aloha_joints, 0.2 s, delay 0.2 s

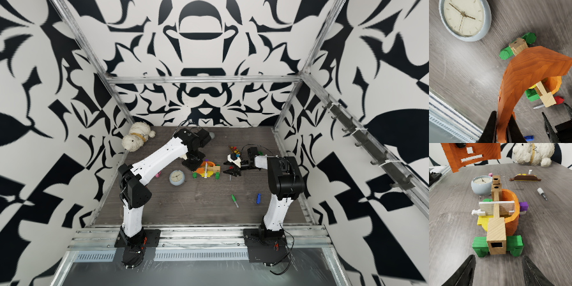R joints 2 112 58 -19 -70 -70, 343 -132 70, 6 94 -33, 100 -8 -5, 53. L joints -43 119 119 -87 0 -96, 290 35 168, 0 0 -100, 81 -59 0, 9. Camera -54 -57 801, 63 -1 -78, -1 -100 1
[-0.747, 2.082, 2.079, -1.520, -0.004, -1.675, 0.10, 0.032, 1.960, 1.010, -0.330, -1.214, -1.215, 0.58]

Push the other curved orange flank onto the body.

[-0.747, 2.082, 2.079, -1.520, -0.004, -1.675, 0.00, 0.040, 2.015, 1.018, -0.258, -1.285, -1.241, 0.58]
